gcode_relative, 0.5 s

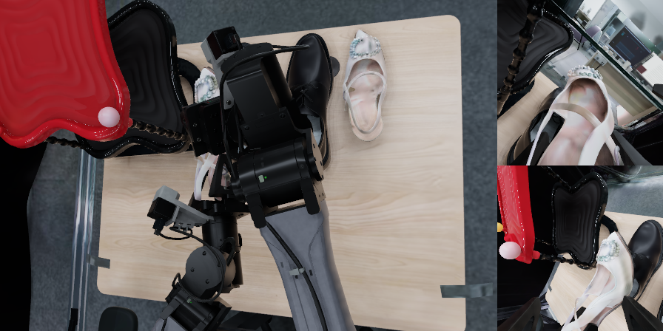R 435 61 318, 33 77 -55, 42 -64 -65, 82. L 359 98 218, 96 20 -17, 26 -75 60, 60. Camera 300 -199 867, 9 34 -94, 3 -94 -34

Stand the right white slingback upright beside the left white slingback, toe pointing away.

T1 G91 G1 X-3.4 Y-47.4 Z26.8 A-4.0 B-4.8 C-4.7 S82.8
T2 G91 G1 X27.4 Y-38.9 Z6.1 A5.0 B3.3 C-1.4 S19.8
